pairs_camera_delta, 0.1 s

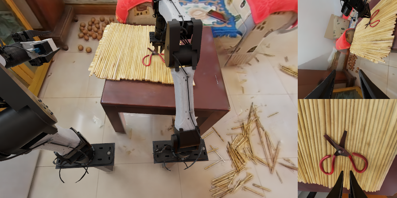R 50 -242 769, -4 48 87, 100 -3 6, 16. L -335 -198 528, 51 -57 64, 21 81 55, 55. Camera 620, 3 -49 -87

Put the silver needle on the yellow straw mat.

R: position x=+80 y=+34 z=-22 rotation rx=-2.0 ry=+0.5 rz=-0.3 grip=-3 | L: position x=+0 y=+0 z=+0 rotation rx=-0.1 ry=-0.1 rz=+0.0 grip=-1
